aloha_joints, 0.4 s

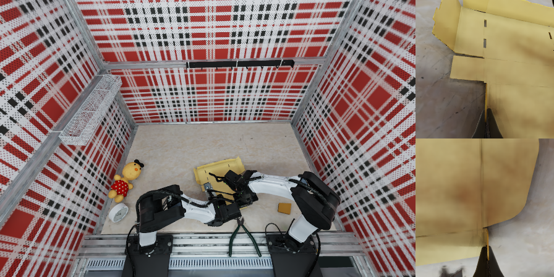R joints 49 95 52 -51 6 32, 171 -135 29, 1 -13 -99, 28 -95 13, 1. L joints -76 108 52 -22 -49 -91, 204 21 30, 76 6 -65, 26 -94 22, 2. Camera -123 35 884, 64 1 -77, 0 -100 -2
[-1.321, 1.887, 0.910, -0.378, -0.848, -1.585, 0.02, 0.849, 1.666, 0.901, -0.897, 0.100, 0.565, 0.01]

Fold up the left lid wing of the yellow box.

[-1.320, 1.886, 0.907, -0.375, -0.841, -1.581, 0.00, 0.845, 1.665, 0.901, -0.892, 0.100, 0.570, 0.31]
